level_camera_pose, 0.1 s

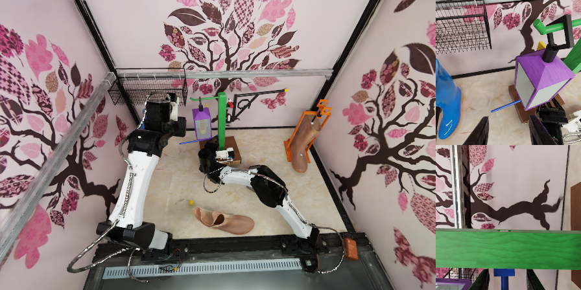R -7 700 609, 27 1 96, 3 100 -2, 34. L -154 480 517, 13 50 86, 99 0 -15, 43. Camera 911, 0 77 64, 100 0 0
R498675402527501596503600498034 L461620379513550586599500485043

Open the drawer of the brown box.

R495677394518504598514599493034 L461620379513550586599500485044
